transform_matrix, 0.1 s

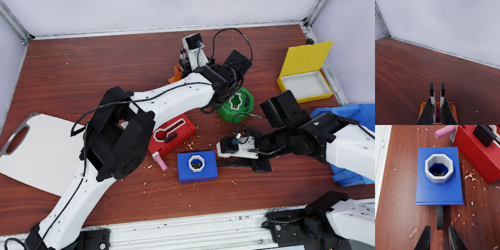R 170 -123 65, 2 64 -77, 100 -1 2, 22. L 476 -25 113, 85 46 -25, 47 -88 0, 12. Camera 10 11 617, 44 -5 -90, -9 -100 0
right matrix: -0.003 1.000 0.017 0.170 0.767 -0.009 0.641 -0.123 0.642 0.015 -0.767 0.065; gripper: 0.022
left matrix: 0.225 0.473 0.852 0.476 0.118 -0.881 0.458 -0.025 0.967 -0.003 -0.254 0.113; gripper: 0.012

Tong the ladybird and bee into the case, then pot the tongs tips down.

right matrix: -0.002 1.000 0.016 0.169 0.768 -0.009 0.641 -0.123 0.641 0.014 -0.767 0.065
left matrix: 0.224 0.472 0.852 0.476 0.118 -0.881 0.457 -0.026 0.967 -0.002 -0.254 0.113; gripper: 0.005
